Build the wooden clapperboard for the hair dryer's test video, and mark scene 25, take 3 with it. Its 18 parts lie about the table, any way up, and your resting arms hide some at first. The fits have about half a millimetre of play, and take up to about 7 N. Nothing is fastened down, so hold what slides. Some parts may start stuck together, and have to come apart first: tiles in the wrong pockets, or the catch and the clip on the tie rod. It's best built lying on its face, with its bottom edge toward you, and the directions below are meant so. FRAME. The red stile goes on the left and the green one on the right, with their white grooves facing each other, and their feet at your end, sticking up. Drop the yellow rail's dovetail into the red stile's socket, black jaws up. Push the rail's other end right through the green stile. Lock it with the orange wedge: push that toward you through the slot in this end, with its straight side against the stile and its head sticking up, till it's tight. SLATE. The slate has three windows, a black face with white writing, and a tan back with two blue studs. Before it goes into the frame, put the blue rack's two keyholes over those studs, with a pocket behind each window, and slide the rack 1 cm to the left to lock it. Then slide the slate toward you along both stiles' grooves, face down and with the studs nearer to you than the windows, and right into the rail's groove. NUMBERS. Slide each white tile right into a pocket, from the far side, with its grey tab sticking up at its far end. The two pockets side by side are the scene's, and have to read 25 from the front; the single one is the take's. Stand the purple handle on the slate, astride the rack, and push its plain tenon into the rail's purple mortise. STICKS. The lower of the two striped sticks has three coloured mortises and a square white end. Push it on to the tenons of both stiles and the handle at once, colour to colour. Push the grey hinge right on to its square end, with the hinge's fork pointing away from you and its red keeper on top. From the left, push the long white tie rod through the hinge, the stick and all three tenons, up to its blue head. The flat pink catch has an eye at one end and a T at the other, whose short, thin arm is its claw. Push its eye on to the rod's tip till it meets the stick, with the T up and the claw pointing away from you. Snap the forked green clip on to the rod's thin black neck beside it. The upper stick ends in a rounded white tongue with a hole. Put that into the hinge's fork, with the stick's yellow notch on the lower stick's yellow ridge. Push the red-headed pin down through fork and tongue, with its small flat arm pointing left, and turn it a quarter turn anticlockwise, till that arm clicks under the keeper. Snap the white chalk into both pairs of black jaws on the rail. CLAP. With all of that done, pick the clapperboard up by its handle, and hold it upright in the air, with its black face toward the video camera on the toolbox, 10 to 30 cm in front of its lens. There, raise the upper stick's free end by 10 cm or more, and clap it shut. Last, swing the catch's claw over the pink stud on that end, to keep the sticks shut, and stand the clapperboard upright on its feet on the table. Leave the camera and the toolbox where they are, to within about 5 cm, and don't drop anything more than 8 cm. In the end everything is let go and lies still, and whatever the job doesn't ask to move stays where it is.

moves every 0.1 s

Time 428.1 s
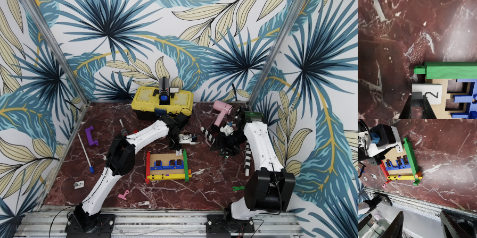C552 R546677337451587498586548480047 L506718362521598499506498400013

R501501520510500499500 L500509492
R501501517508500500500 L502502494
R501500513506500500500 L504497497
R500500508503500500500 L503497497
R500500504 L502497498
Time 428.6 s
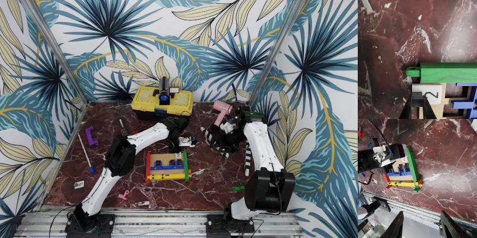C552 R547677341452587505586548483047 L506721360521598499507498400013

L502497499
L502497499
L502497498
L502497498
L502497499
L500497500
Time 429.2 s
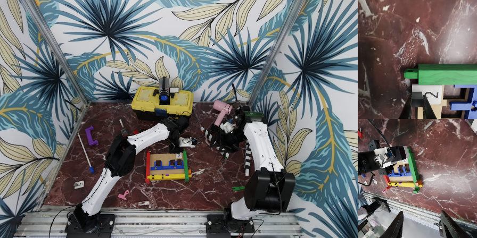C552 R547677341452587505586549484047 L506721359521598499507498400013

L499497501
L499497501
L499498501
L499498501
hold
hold
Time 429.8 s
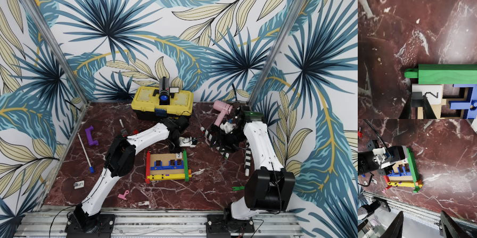C552 R547677341452587505586548483047 L507720359521598500507498400013

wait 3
L500501497500501501490
L501501494
L500501494
L500502492501501501490
L502503491502502502490
L503503494502501501490
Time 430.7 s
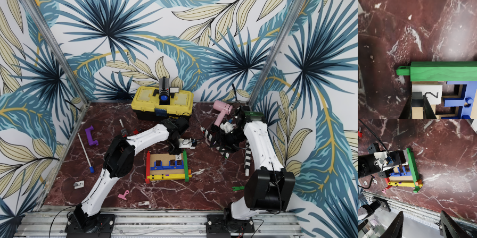C552 R547677341452587504586548483047 L506720357520598499505498400013

L504503498
L502503501
L501502503
L501501503
L501501502
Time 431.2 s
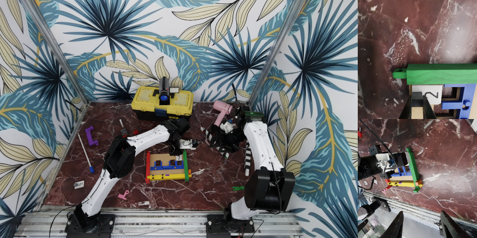C552 R547677341452587504586548483047 L507720356520598500505498400013

L501501502
hold
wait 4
L500498500
L500495502
L500495502
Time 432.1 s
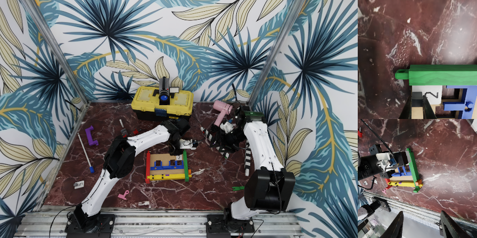C552 R547677341451587504586549483047 L507721357520598501505500400013

L500495502
L501498500
L501500499
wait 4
L500498501
L500495503
L500495503
L500495503
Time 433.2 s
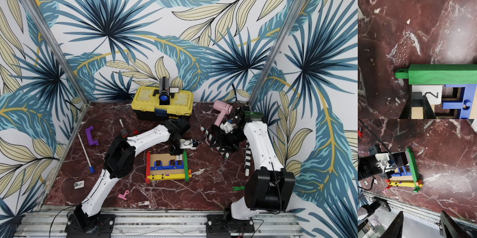C552 R547677341451587504586549483047 L507720357520598501505500400013

L500499501
L499502499
L500502499
L499502499
L499502499
L499502499
L499502499
L500502499
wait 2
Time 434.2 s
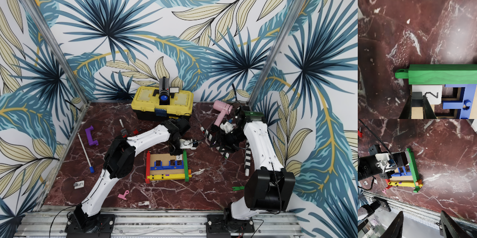C552 R547677341451587504586549483047 L507720356520598501505500400013

hold
L500502499
L500504498501500499490
L500503498501500499514
hold
L502501501
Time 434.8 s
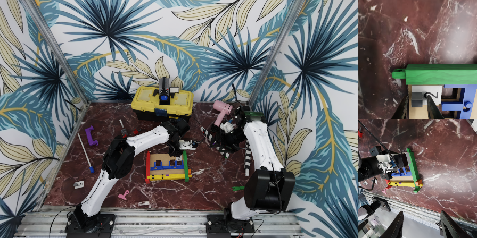C552 R547677341451587504586549483047 L507721356520598501505500400025

L502501501500500500491
L501501500500500500491
L501501500500500500495
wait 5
L500501499
L500501497
L500501495
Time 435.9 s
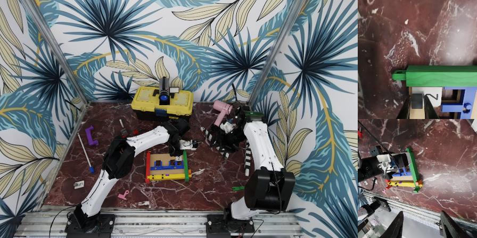C552 R547677341451587504586549483047 L507721356521598502505501400017

L499501493
L499500490
L499497488
L499496487
L499496488
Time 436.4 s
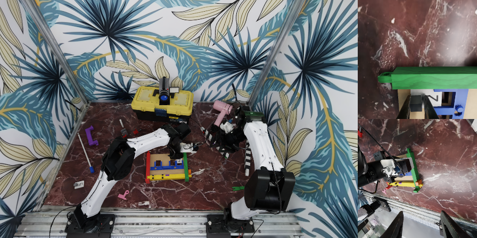C552 R547677341451587504586549483047 L507722352520598501505500400017

L499496492
L499496493
L499496493
L499496492
L499496494
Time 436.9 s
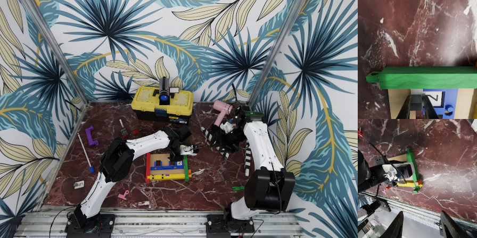C552 R547677341451587504586549483047 L508722349520598501505500400017

L499497497
L498497499
L498497499
L498496499
L498496499
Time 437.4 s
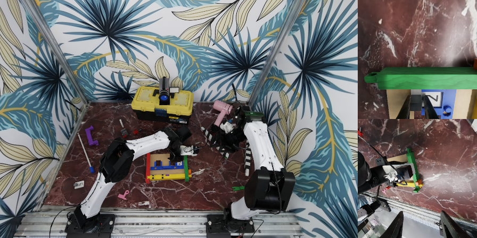C552 R547677341451587504586549483047 L508722348521598501505500400017

L498497499
L499498499
hold
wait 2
L499500501
L499500503
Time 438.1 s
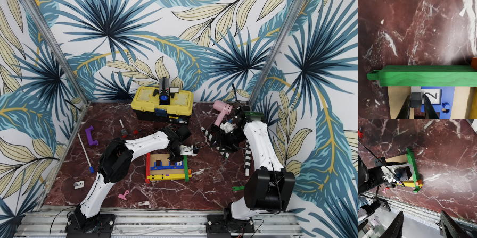C552 R547677341451587505586549483047 L508721348521598502505501400017

L499500503500500500524
L499499503500500500524
L499498502500500500513
L499496502
L498490502
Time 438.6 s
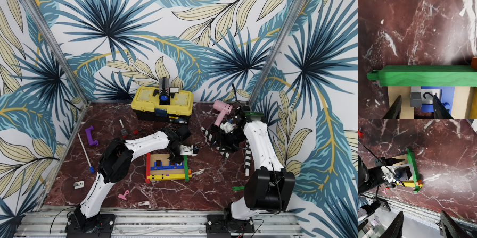C552 R547677341451587505586549483047 L507721348521598502505501400040

L496483502
L494472502
L494463503
L482466507501497499500
L469475510500494500500
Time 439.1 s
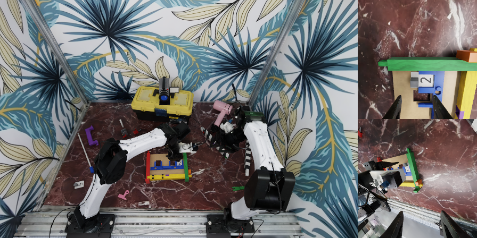C552 R547677341451587505586549483047 L505711348522598503507501400040

L463487510499493501500
L457499510497491503500
L457504508497490503500
L455505508498489502500
L468501508500492501500
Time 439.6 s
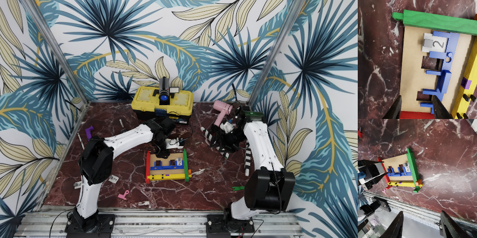C552 R547677341451587505586549483047 L487710350518598502519499402040

L470498510501491500500
L469498511501491500500
L459501508500489501500
L467501509500491500500
L467500507501490500490
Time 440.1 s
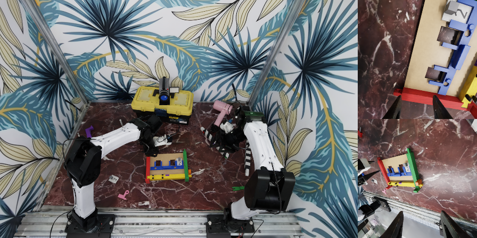C552 R547677341451587505586549483047 L474709353516599504531499405039

L467500505501490500490
L459501502500488501494
L468500505500490501500
L468501504500490501500
L466502500500489501500
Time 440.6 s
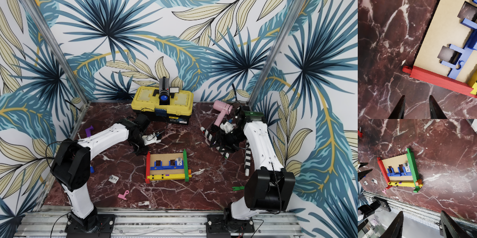C552 R547677341451587505586549483047 L461709352515599506543499410031

L458503495499488502500
L467501500499490501500
L468500500500489501500
L466502495499489501500
L457503489498486502500
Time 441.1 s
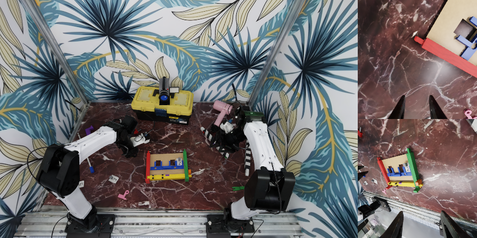C552 R547677341451587505586549483047 L446709350513599507556498417031

L467501494499489501500
L469501493499489501500
L467503489498488502500
L459504485497485502500
L468502490498488502500
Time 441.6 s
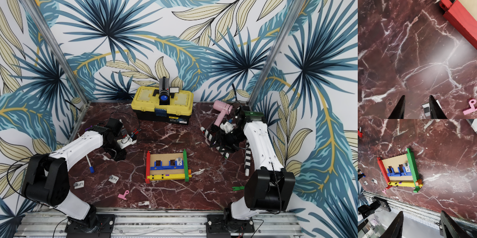C552 R547677341451587505586549483047 L432708346510599509570499428031

L469501489497488502500
L466502486497487502500
L461504482496484502500
L456503482495482502500
L457502484495481502500
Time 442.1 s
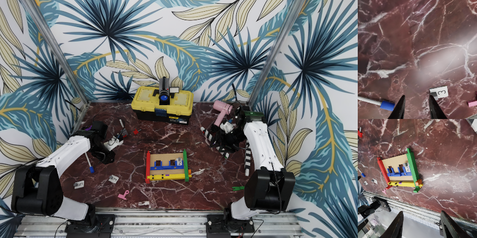C552 R547677341451587505586549483047 L418707341507599510582500443031

L464503486495484501500
L464503487494483501500
L462503489494481501500
L468503491495484501500
L466503491495483501500
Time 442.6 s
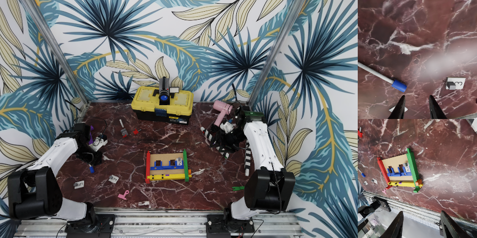C552 R547677341451587505586549483047 L403707338504600508594499465031

L464502490495482501500
L469502491495484500500
L468502486495483500500
L467501483495482500500
L472501485495484500500
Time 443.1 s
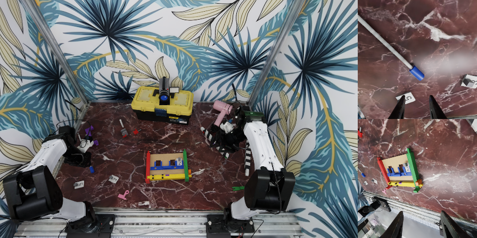C552 R547677341451587505586549483047 L390707334501600507599499488031

L475501477495483500500
L477500471495483500500
L481500472495485499500
L483501465494483499500
L487503464494484498500
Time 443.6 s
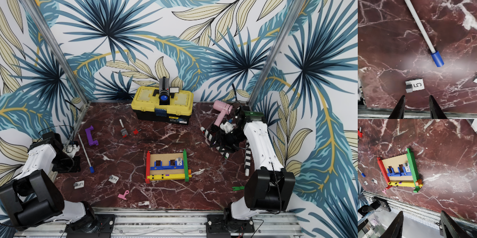C552 R547677341451587505586549483047 L381707325499600505600500509031

L489504463494484498500
L492510471495488498500
L497516480496492498500
L498520485496494498500
L497515491497496499500
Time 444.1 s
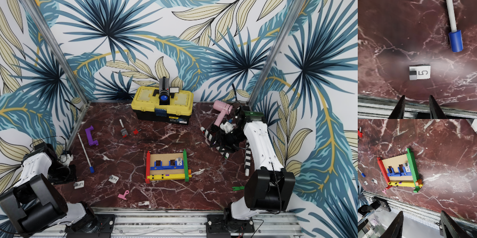C552 R547677341451587505586549483047 L380710315501600500597499523031

L495513496499497500500
L495512499
L497514498
L497513499
L498514498
